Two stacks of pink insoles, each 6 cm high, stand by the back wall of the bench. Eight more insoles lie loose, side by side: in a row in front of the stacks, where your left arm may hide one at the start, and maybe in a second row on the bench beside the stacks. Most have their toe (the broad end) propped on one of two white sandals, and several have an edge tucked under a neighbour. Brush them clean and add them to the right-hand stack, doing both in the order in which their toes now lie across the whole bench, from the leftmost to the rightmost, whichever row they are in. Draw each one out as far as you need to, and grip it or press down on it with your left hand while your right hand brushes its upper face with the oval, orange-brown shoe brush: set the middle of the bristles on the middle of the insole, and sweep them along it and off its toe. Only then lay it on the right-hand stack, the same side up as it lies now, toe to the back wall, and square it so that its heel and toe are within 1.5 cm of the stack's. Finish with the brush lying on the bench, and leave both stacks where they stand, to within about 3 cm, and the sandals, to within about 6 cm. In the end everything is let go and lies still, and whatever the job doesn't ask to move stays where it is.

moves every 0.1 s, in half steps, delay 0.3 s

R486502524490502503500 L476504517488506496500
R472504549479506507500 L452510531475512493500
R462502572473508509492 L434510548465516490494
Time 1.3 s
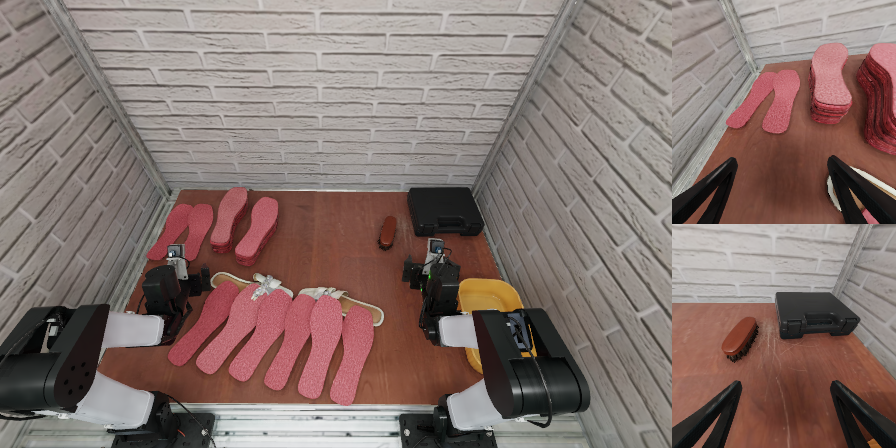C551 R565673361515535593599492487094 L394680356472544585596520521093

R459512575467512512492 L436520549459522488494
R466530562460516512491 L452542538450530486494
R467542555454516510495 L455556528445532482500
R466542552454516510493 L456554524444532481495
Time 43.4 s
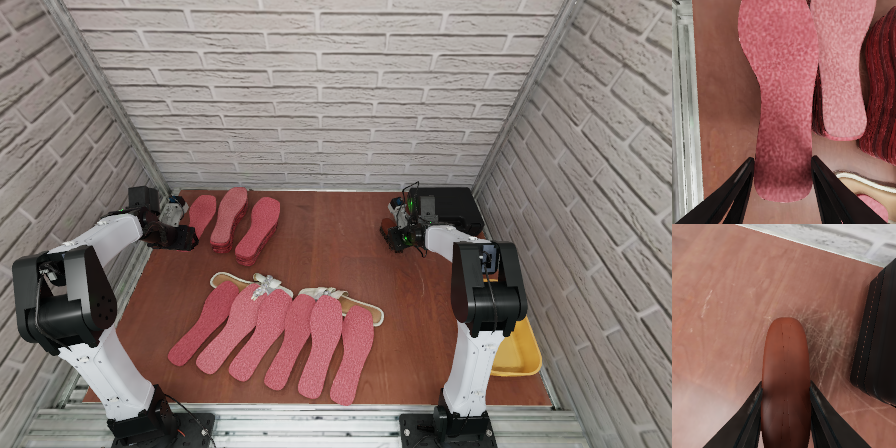C551 R547687391477579557593500537043 L391678377503590544600501492057

L586458504516538500490
L590462502513540500490
L591464498511542499490
L592464496511542499490
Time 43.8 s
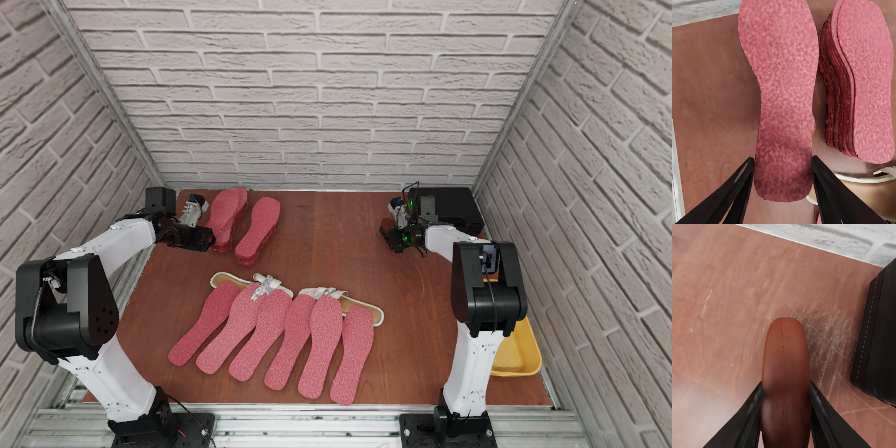C551 R547687391477579557593500537043 L406675377512586549596502473057

L591464495508542499490
L592466493508542499490
L592466496507542498490
L592470496507542498490
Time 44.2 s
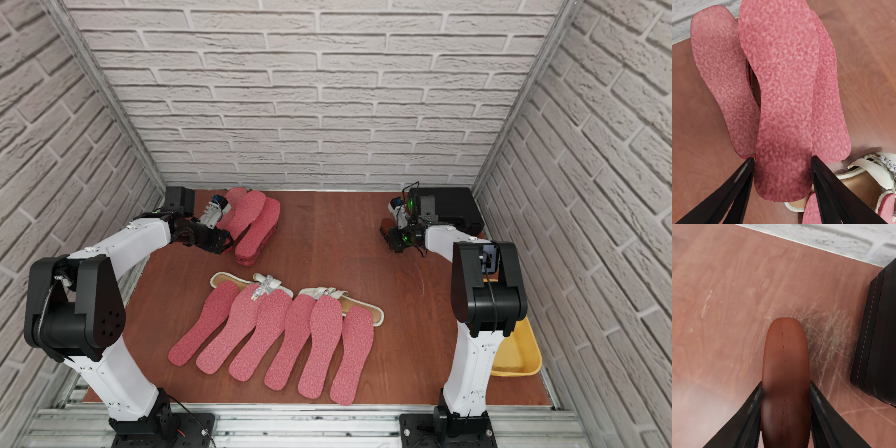C551 R547687391477579557593500537043 L419674377521585547589502455057

L594476497505542497490
L593486495501540498490
L592492493500538497490
L590492492500536497490
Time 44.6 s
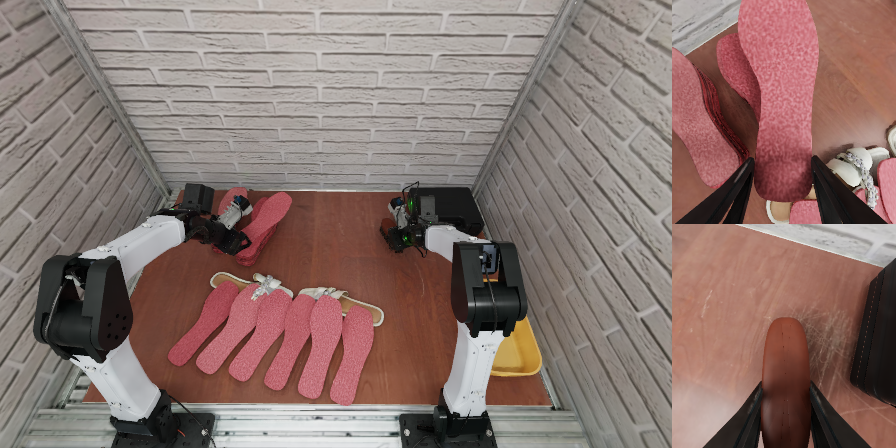C551 R547687391477579557593500537043 L435671376532584544576504436057

L590490492500534497490
L590490492498534499490
L592490493498534499490
L590496492498534499490
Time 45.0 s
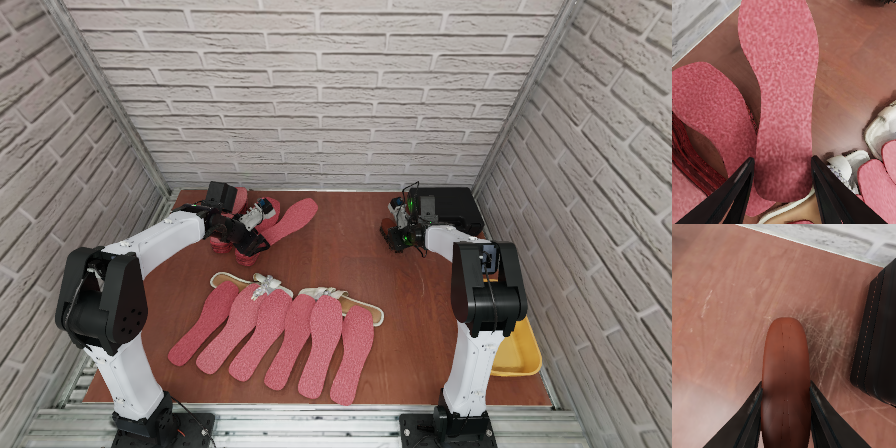C551 R547687391477579557593500537043 L448673376539584537565504424056

L588500488498534499490
L584514487496538499490
L578524488496540499490
L564542489496528502490
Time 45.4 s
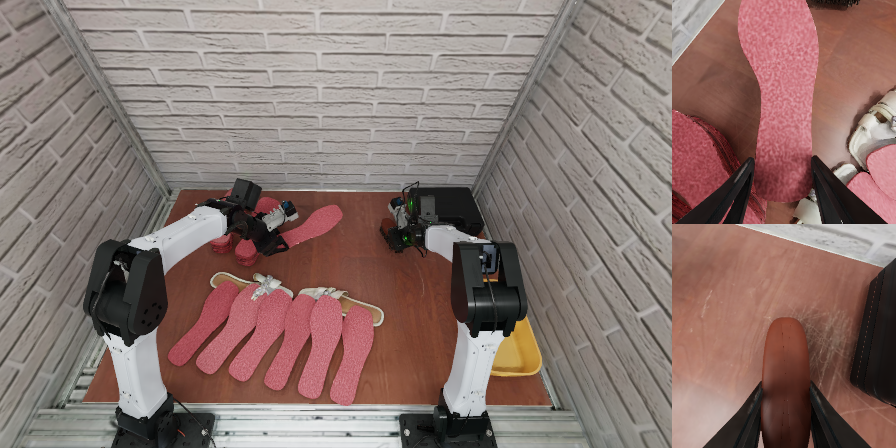C551 R547687391477579557593500537043 L465674375545585529549504413056

L548556487495516503490
L531566489495508506490
L518572499498504506490
L506564505
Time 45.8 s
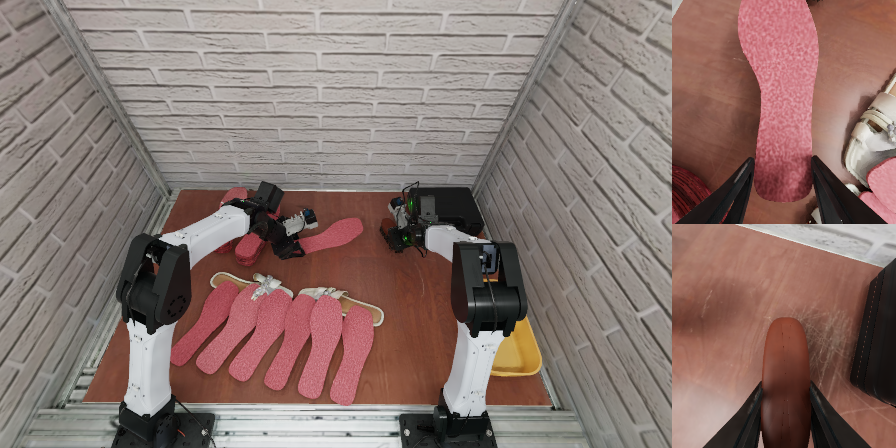C551 R547687391477579557593500537043 L475680374547586520535502406056

L498554506
R480482500 L499534507
R461464497 L500522510
R442456493 L500510510
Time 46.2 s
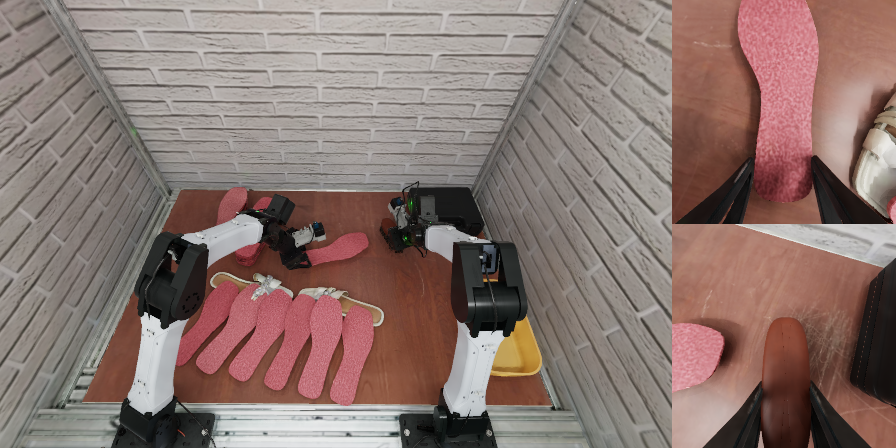C551 R547687391477579557593500537043 L478693372545588515532500405056

R425448489 L498508506
R422460482 L498506503
R426476477 L496506502
R430492476 L494506501
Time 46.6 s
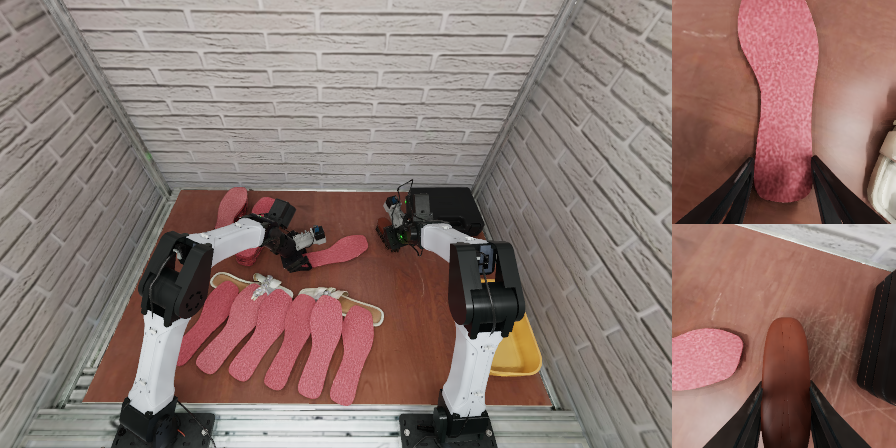C551 R540683390477579557592499539043 L478695373546587517532501405056

R431502468497506500490 L496506499
R430506466497506500490 L496506499
R430506466499506502490 L498504499
R432502470500508500490
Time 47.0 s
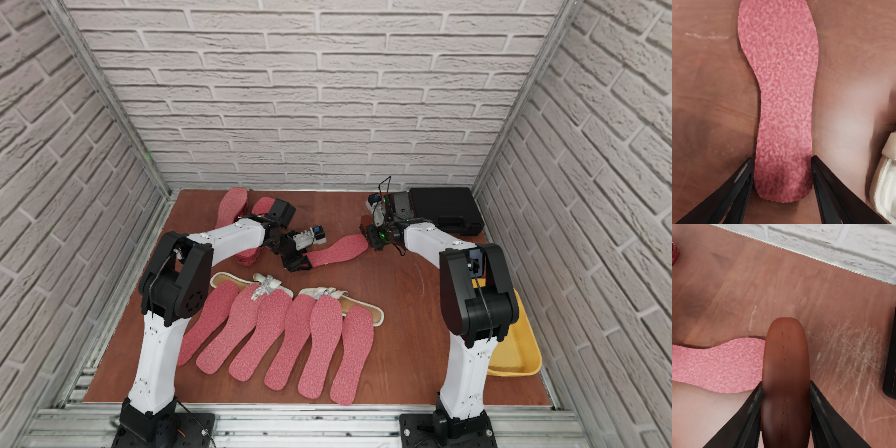C551 R527680387476579557592499540043 L478695374546587517532502405056

R431500471502508501490
R433502472503508500490
R439508475503508500490
R460508483503508500490
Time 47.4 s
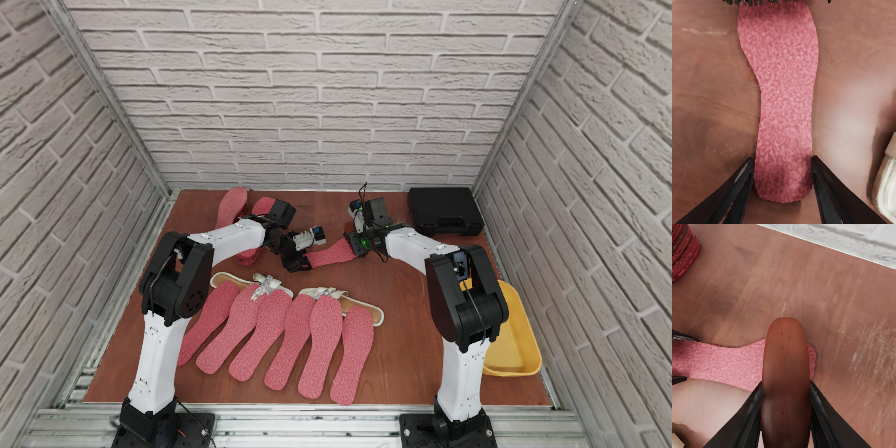C551 R515682382475580555591500541043 L478695373545588517532502405056

R473520486503510500490
R480530490501510498490
R480538487501508498490
R478542485
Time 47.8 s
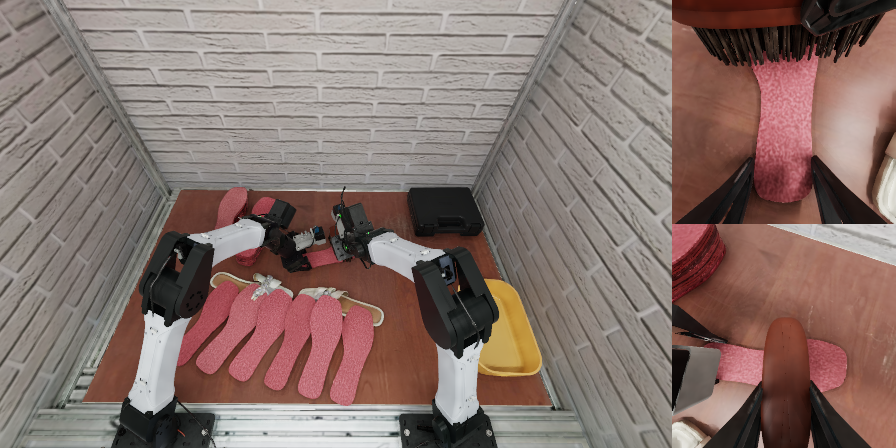C551 R504681378475579556591500541043 L478695373545588517532502405056

R487544487497504498490
R495548491495506496490
R499550492495506496490
R499552492495504496490
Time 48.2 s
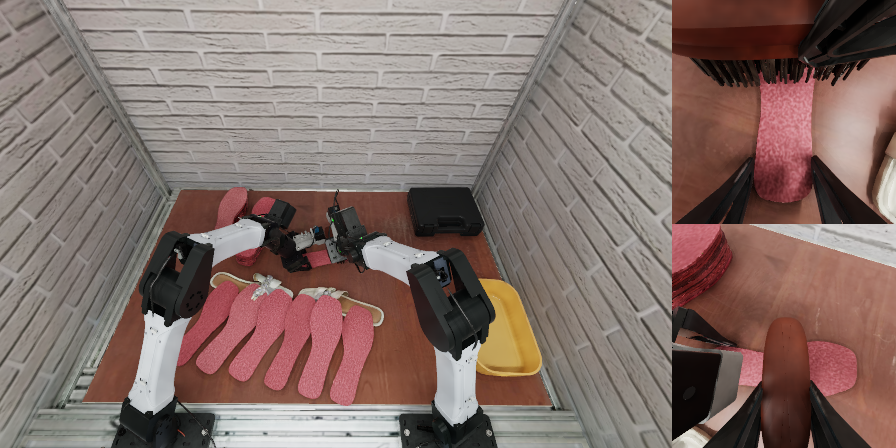C551 R500682377475577558592500540043 L478695373545588517532502405056

R499548489495504496490
R500548490495504496490
R502550491495504496490
R502552491495502496490
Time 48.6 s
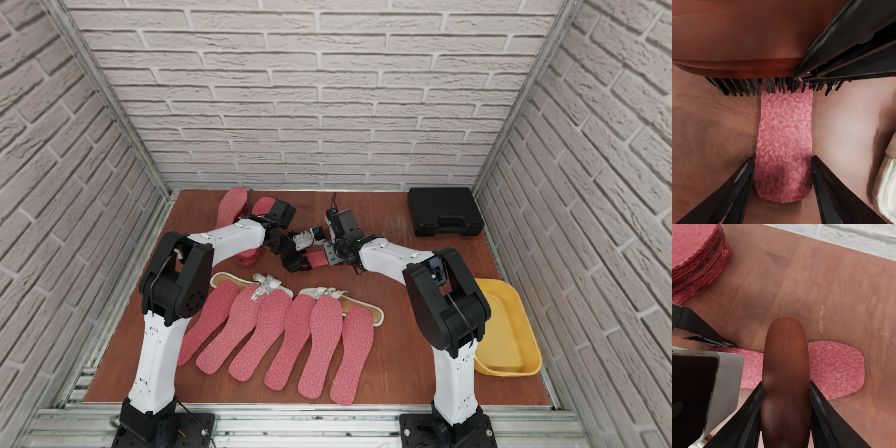C551 R500684377475577558592500539043 L478695373545588517532502405056

R505548491497502495490
R505542491497502495490
R505536491
R503534492
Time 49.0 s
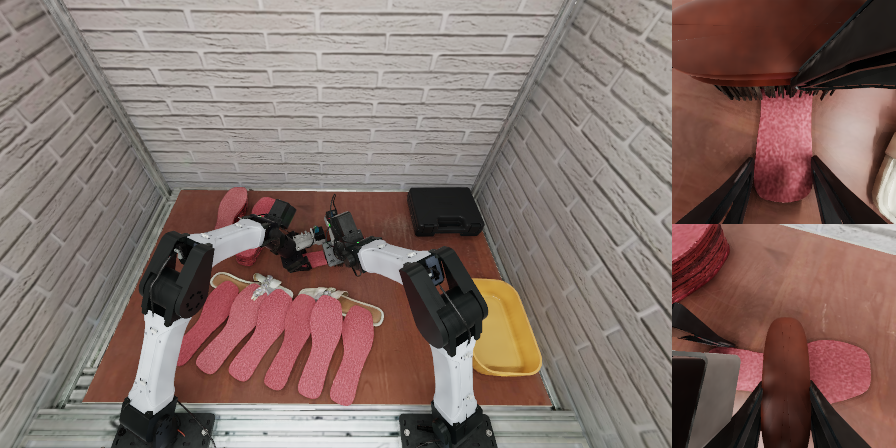C551 R499686377475577558592500539043 L478695373545588517532502405056

R505536491497502495490
R503532490495502496490
R501522493
R501512496
